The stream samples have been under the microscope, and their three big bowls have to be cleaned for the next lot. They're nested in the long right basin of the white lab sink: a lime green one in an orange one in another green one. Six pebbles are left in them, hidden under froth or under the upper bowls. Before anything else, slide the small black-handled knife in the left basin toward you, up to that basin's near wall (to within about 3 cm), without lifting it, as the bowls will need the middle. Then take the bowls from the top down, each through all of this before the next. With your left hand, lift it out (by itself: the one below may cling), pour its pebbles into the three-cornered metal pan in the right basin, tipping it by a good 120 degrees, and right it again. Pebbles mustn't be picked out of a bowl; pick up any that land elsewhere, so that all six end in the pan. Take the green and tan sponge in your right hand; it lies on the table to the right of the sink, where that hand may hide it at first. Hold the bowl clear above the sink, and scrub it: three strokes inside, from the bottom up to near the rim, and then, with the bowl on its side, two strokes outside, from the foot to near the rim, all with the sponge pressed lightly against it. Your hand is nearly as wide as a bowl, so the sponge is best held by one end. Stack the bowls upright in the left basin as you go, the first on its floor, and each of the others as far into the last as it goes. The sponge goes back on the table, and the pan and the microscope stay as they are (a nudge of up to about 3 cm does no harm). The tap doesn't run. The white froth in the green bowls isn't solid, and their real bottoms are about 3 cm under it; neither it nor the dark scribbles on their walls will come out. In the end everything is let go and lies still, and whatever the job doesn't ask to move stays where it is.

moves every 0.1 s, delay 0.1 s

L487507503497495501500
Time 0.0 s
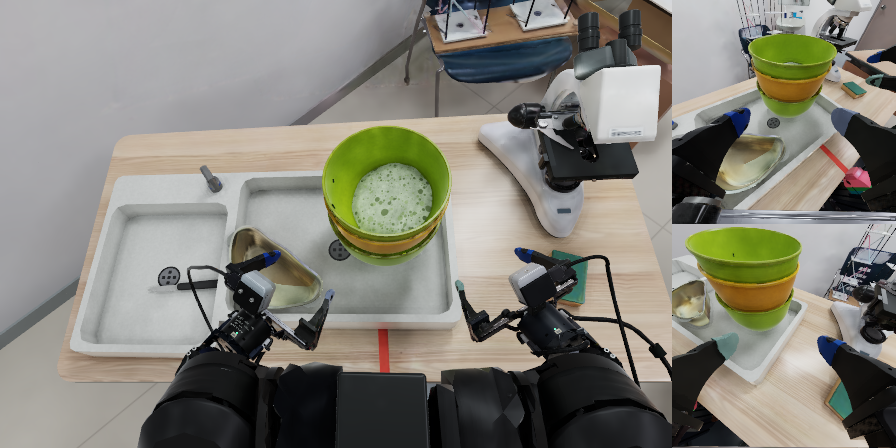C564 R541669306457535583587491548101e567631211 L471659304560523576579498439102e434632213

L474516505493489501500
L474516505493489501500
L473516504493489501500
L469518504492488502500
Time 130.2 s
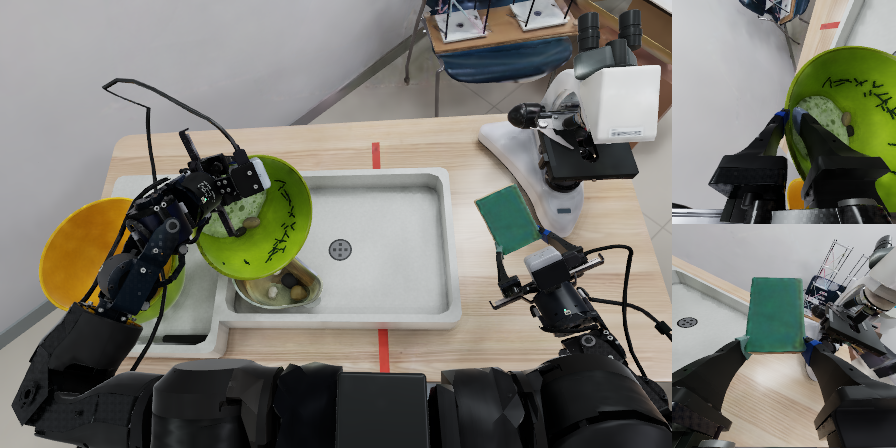C564 R554667318473520594589469532054e583626225 L446642343520558579518577439005e413620254

L504506489503506519496
L506503492505505519496
L507503492506504519496
L509505490507505518496
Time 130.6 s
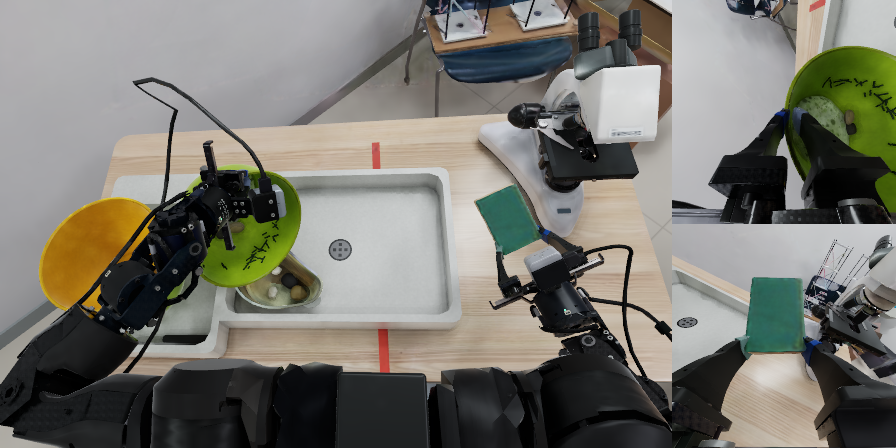C564 R554667318473520594589469532054e583626225 L451644338511557582489582444005e411617253

L510503489507505517496
L510502488507504516496
L510500488508504515496
L510501487508503515496
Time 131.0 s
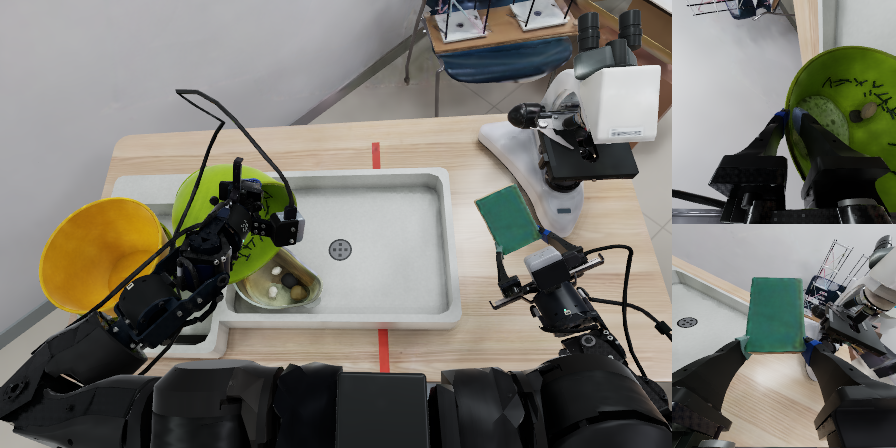C564 R554667318473520594589469532054e583626225 L455644334507551586470583453005e411618253

L510501488508502514496
L510502488509503513496e502504501
L509503487509502512496e502504500
L509504486509502512496
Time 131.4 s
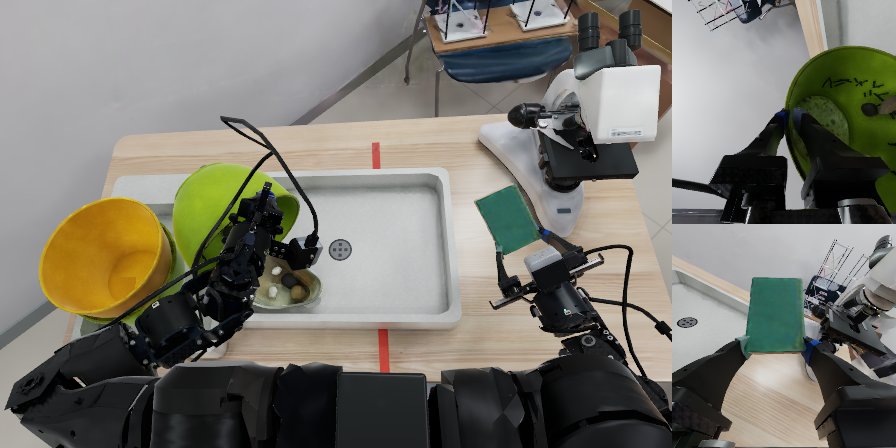C564 R554667318473520594589469532054e583626225 L460646328503542591453581464005e413621253

L508502487511501512496
L508506486510501512496
L508508485509501511496
L507508485510500511496
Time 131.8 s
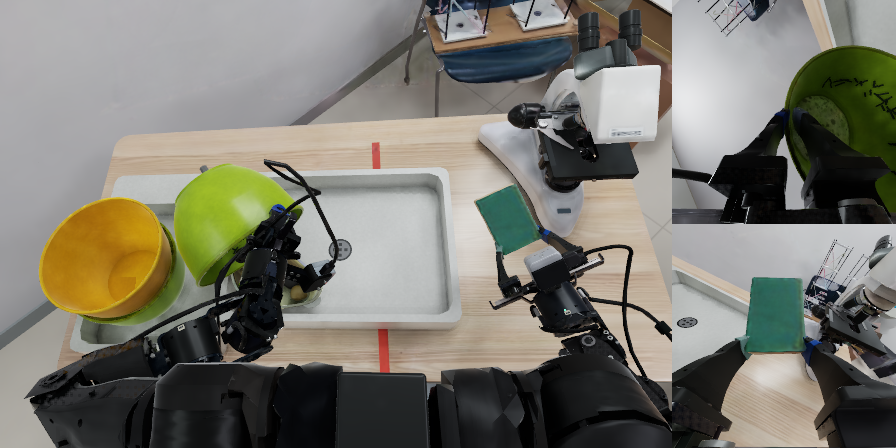C564 R554667318473520594589469532054e583626225 L465646323501527596441578479005e415625252

L506510486510499511496
L505510489508498509496
L503509491506498508496
L500503495505498505496
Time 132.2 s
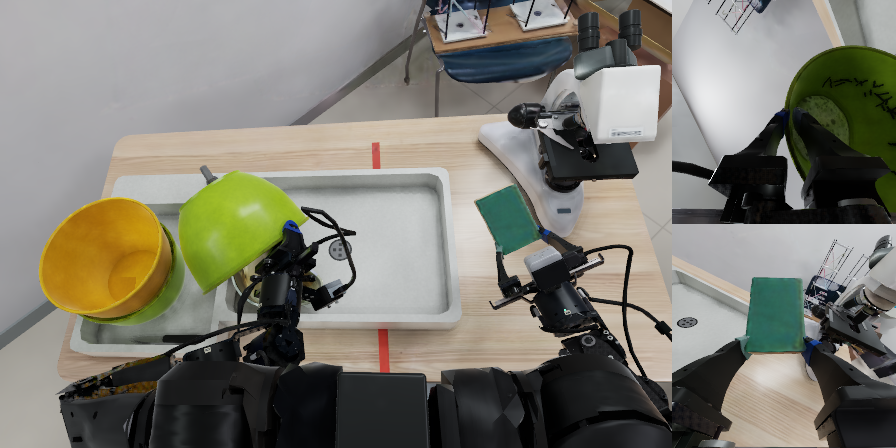C564 R554667318473520594589469532054e583626225 L468650319498517599433573486005e417630251

L500503495504498504496
L500502495505498505496e503504502
L501504494505499506496e504505502
L502503495506499506496
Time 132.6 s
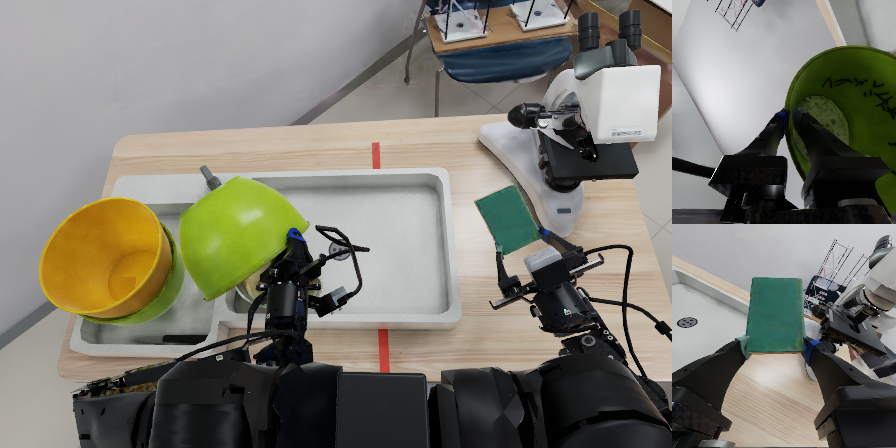C564 R554667318473520594589469532054e583626225 L469652316497514599430570488005e419633250

L501501496507498506496
L500502496505499504496
L499501497503499503496
L498498498
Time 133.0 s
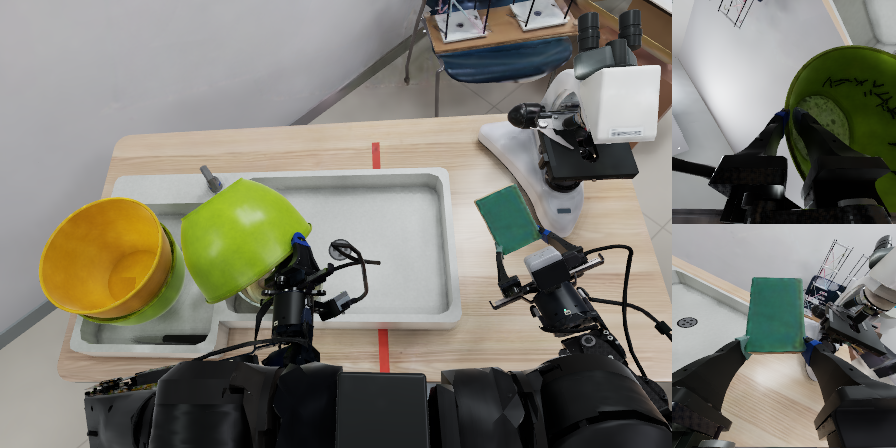C564 R554667318473520594589469532054e583626225 L470653316495509600427568491005e421635251

L498497499
L498498499
L498498499
hold
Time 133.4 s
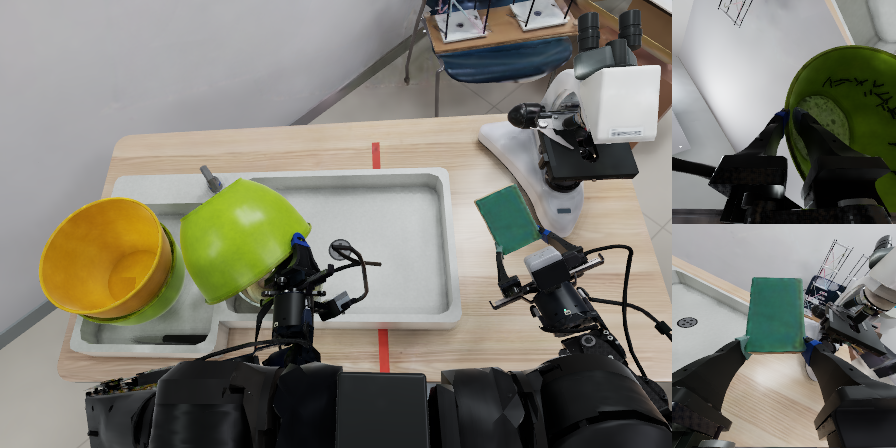C564 R554667318473520594589469532054e583626225 L470652316495507600426567491005e421635250

hold
hold
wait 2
L496494512497498492496
L491488525494497484496
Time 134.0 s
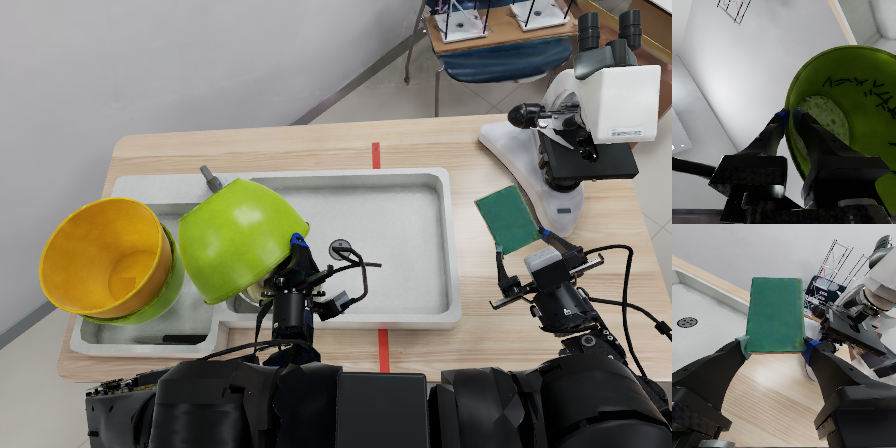C564 R554667318473520594589469532054e583626225 L469654316493511599428569488005e420634251

L490480531495496481496
L489477531497496482496
L492482527496497481496
L492483526496496482496
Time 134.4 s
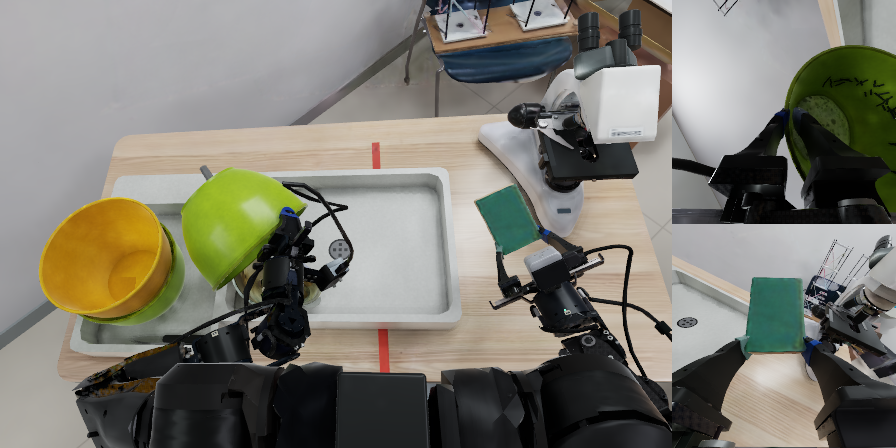C564 R554667318473520594589469532054e583626225 L465648328492523597450583476005e420633254

L493485524495496482496
L493486524495497482496
L493490522495497482496
L492492521494496482496
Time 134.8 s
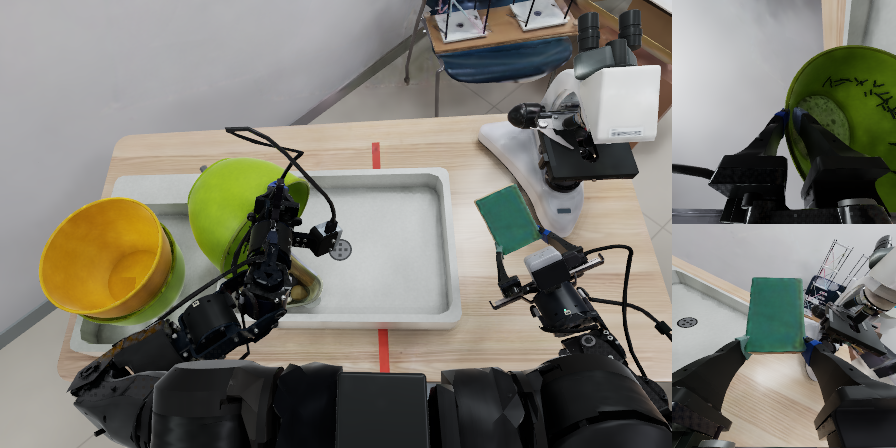C564 R554667318473520594589469532054e583626225 L462644336494534594474590466005e420632257

L493494519494496482496
L493493518495496482496
L494496516494496481496
L494496516494496481496
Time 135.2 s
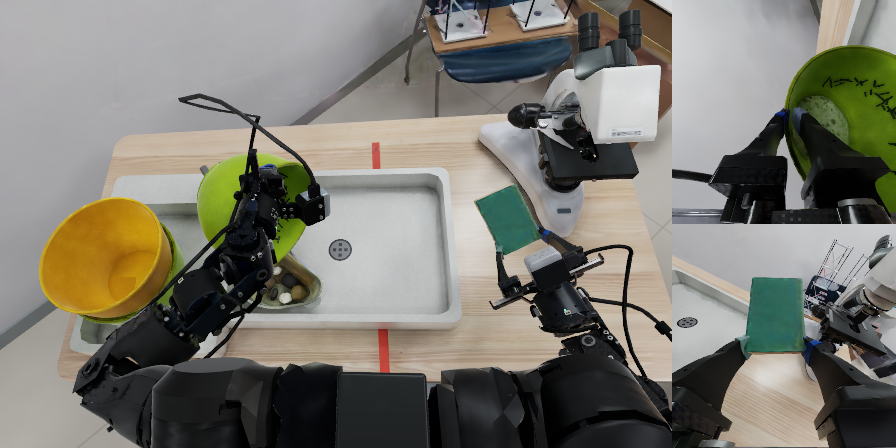C564 R554667318473520594589469532054e583626225 L459644343498545589500589455005e421633260

L495497515494496481496e500496508
L495497514495496481496e499495508
L496497514495497481496
L494497513495496481496
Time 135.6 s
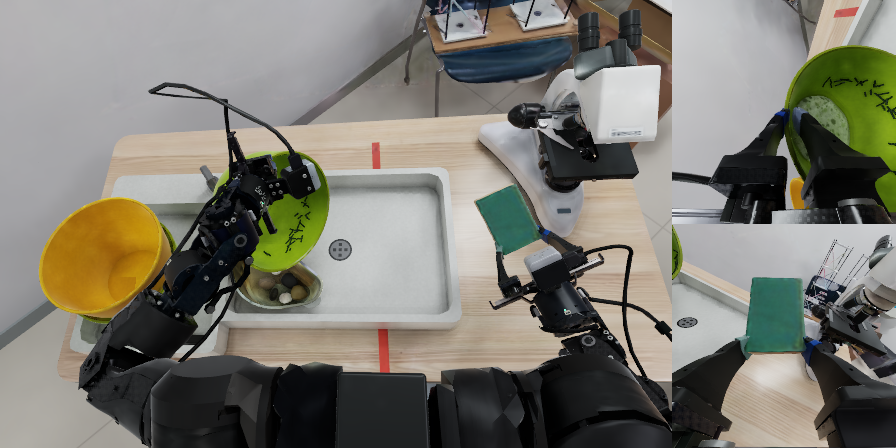C564 R554667318473520594589469532054e583626225 L456645348507554584525581446005e421633263

L495497512495496481496
L497498511495496480496
L498498511495496480496
L498498511495497480496
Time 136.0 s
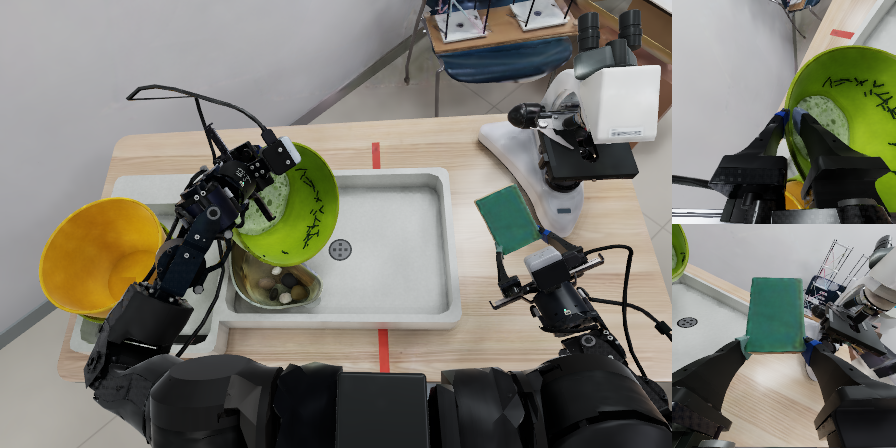C564 R554667318473520594589469532054e583626225 L453646352515559579547566442005e422633264

L499497510496497480496
L498497509496496480496e499496505
L499497509495496479496e498495505
L497496509495496480496
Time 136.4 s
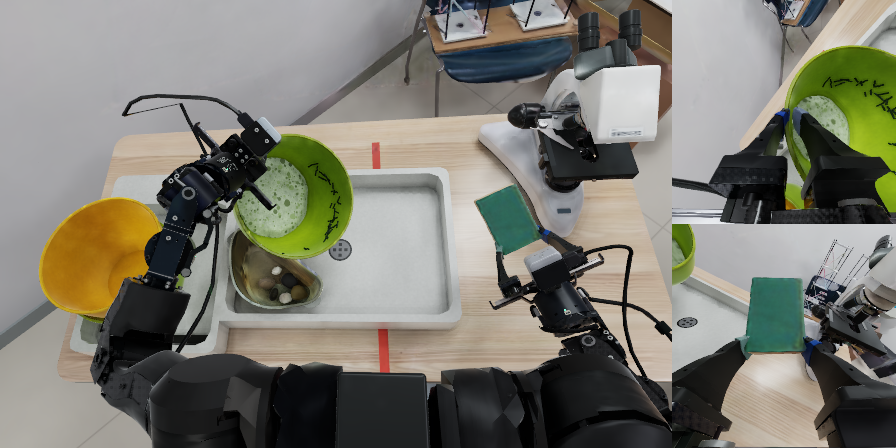C564 R554667318473520594589469532054e583626225 L453648355528561574565545439005e423633266

L497496509496496480496
L498495508496496479496
L500495507496497479496
L499495508496497479496
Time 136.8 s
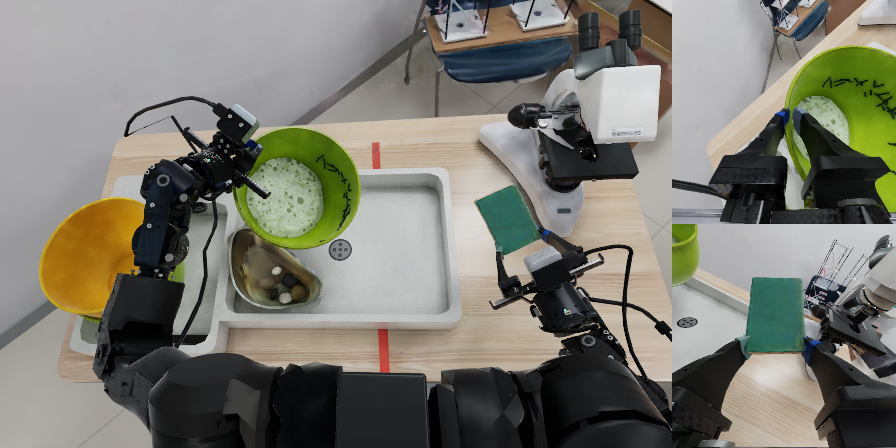C564 R554667318473520594589469532054e583626226 L450649357539559571577521440005e424633267

R488496507497496498490 L506491504503496490496
R475491513493492496490 L514487499511495501496e498503489
R471485516495490496490 L520485496513497503496e497504488
R470482515495489496490 L521488494511498504496
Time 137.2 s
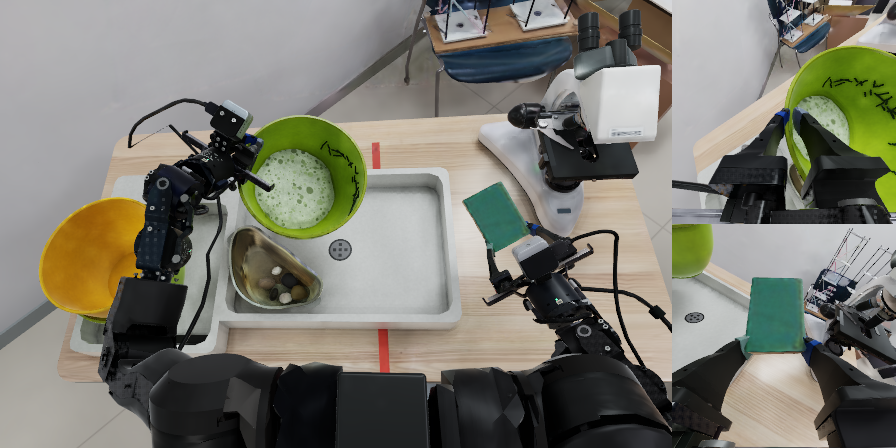C564 R546665322466531589584468543054e584626230 L454647357534552579582524448005e425635265

R469484514493490495490 L519488494512496505496
R471481514495491495490 L521487495512497504496
R471480512495490496490 L523489494511498504496
R469479511493490495490 L522488494513497505496
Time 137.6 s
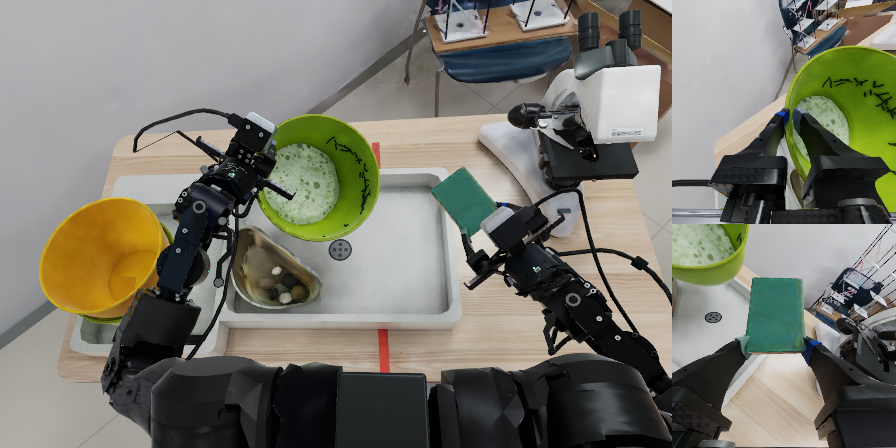C564 R537662325459543580577469556054e585628238 L458644355524544586582538457005e426638263

R472479510495491495490 L520488494511498503496
R470476511497491496490 L521489494511498503496
R470479509495491495490 L520489494511497504496
R470479508496491496490 L520490494510497503496
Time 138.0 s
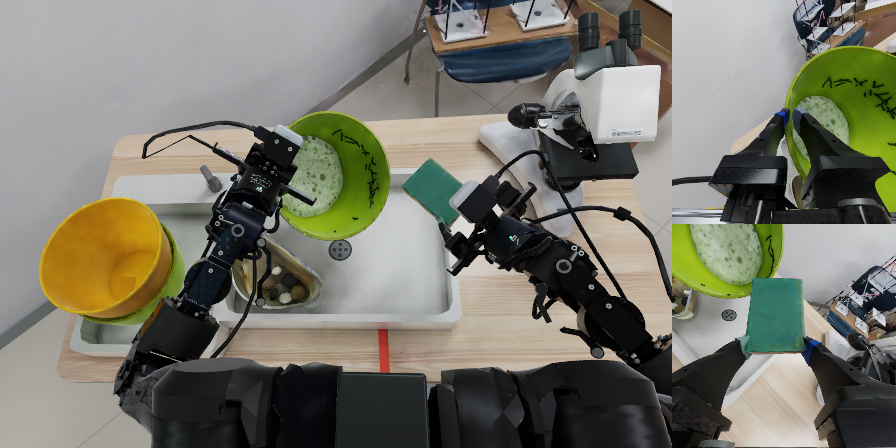C564 R525655328454557568566470569054e583632249 L466641352514531594580552471005e429641261

R480483507500494499490 L514493496506499501496
R483487505500496499490 L511493497506500501496
R485493503497496497490 L509492497507499502496
R483491503498495498490 L511493497506499501496
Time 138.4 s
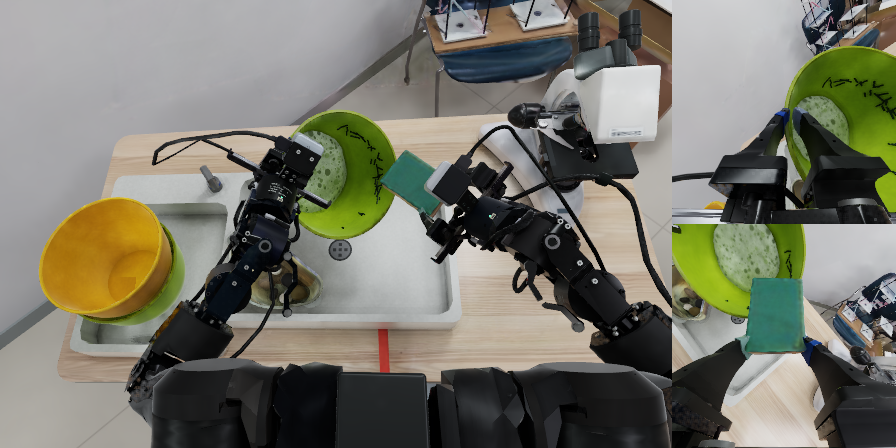C564 R520652329452560564561470574054e580634257 L468640351511525596578557476005e431643261

R487492504499496498490 L510494497504499500496
R489494503499497499490 L508494498504500500496
R490496502498498499490 L507493499504500500496
R491496502498498499490 L507494499504500500496
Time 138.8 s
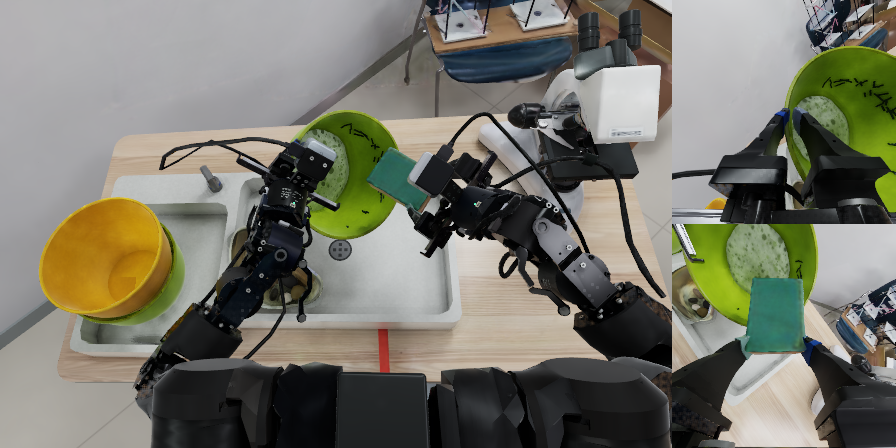C564 R516650330451563561557470576054e577635263 L471639350508522597577560480005e433644261

R491496502499497499490 L507494498504500500496
R491496502499497499490 L507494498504500500496
R493497501 L505494499503501499496
R496497500 L504495500502501498496
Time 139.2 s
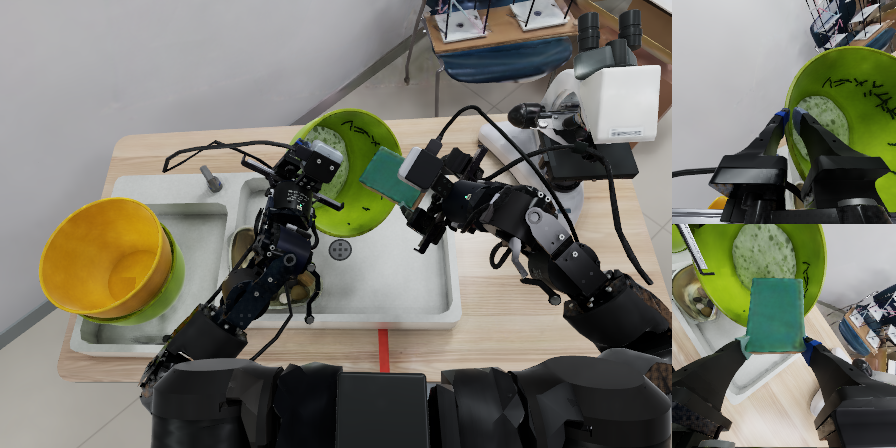C564 R513649331451564558554471579055e575635266 L472639349507519598576562483005e434644261

L503496500
L503496500
L503496500
L503495500
L502496500
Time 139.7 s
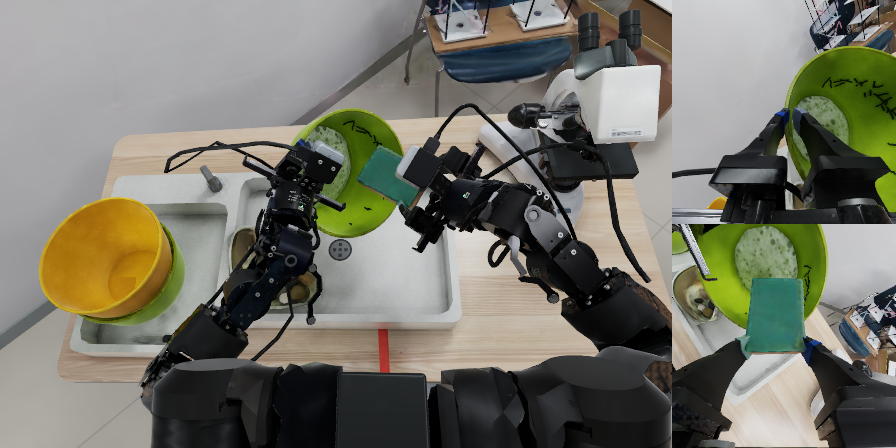C564 R513649331450565558554471579055e575635267 L473638349507518598577562483005e434645261

L502498500
hold
hold
hold
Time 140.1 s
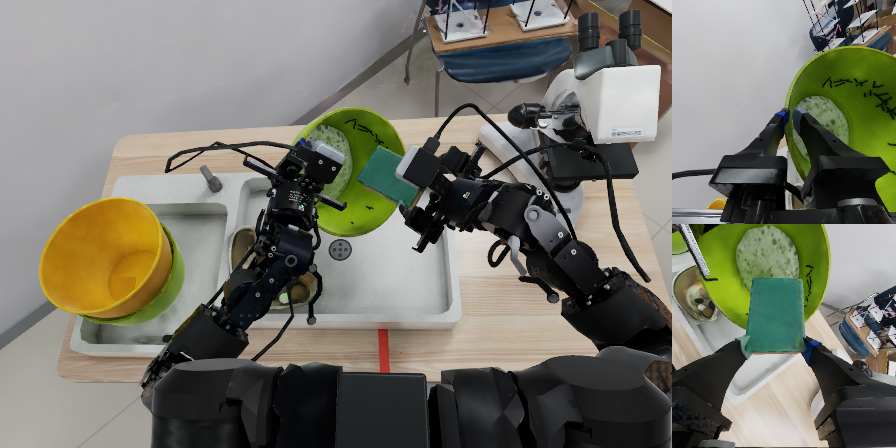C564 R513649331450565558554471579055e573636268 L473638349508518598577561483005e434645261

hold
R491510507
R482520514
R483518511
R482518511
R480520516500500499490
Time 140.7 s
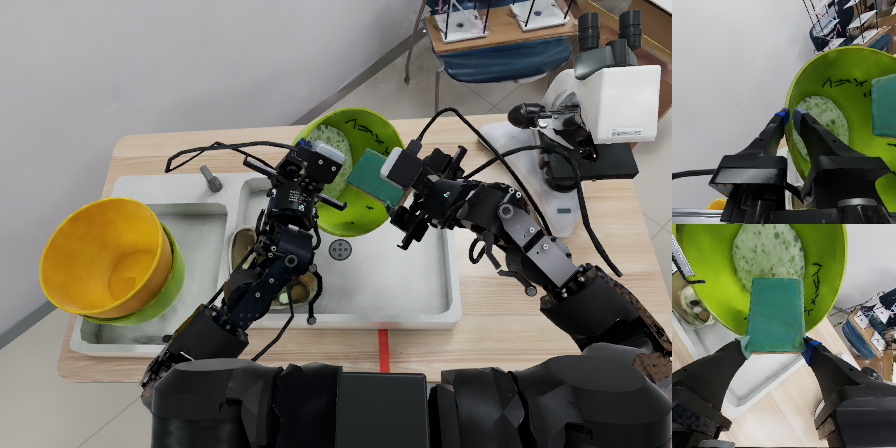C564 R507655335450565558554471579055e569639270 L473638349508518598577561483005e434645261

R483518511
R482516512
R480519516
R483518511
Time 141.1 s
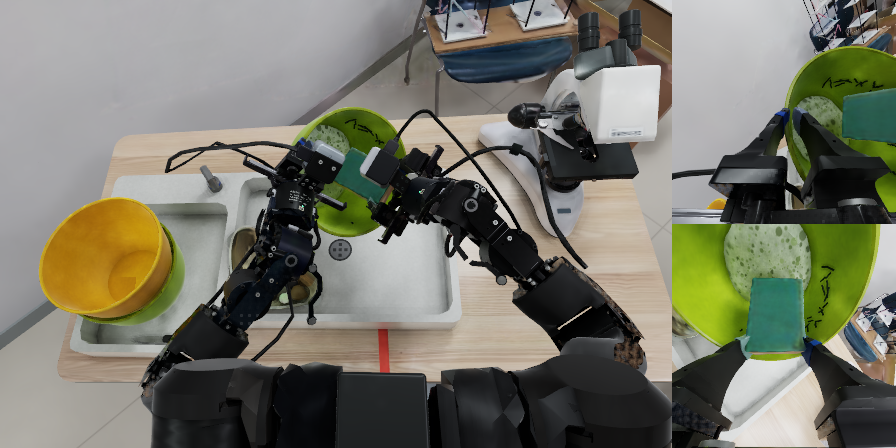C564 R500663341451566558554471579055e562641274 L473638349508518598577561483005e434645261

R482518511
R480520516499500500490
R486515511
R490510509
